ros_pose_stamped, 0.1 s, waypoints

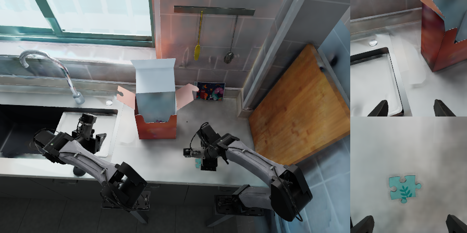R 186 -92 77, 17 15 -97, 98 -1 17, 85. L 205 360 231, 77 -26 -58, -31 -95 1, 53. Camera -171 42 967, 54 1 -84, 5 -100 2
right_pose: {position: {x: 0.1855, y: -0.0918, z: 0.0771}, orientation: {x: 0.700, y: 0.705, z: 0.115, w: 0.007}}
right_gripper: {position: 0.0850}
left_pose: {position: {x: 0.2050, y: 0.3602, z: 0.2311}, orientation: {x: 0.878, y: -0.138, z: 0.452, w: 0.075}}
left_gripper: {position: 0.0534}

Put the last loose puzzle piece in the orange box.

right_pose: {position: {x: 0.1895, y: -0.0911, z: 0.0761}, orientation: {x: 0.698, y: 0.705, z: 0.127, w: 0.013}}
right_gripper: {position: 0.0859}
left_pose: {position: {x: 0.2058, y: 0.3603, z: 0.2306}, orientation: {x: 0.878, y: -0.138, z: 0.451, w: 0.075}}
left_gripper: {position: 0.0532}
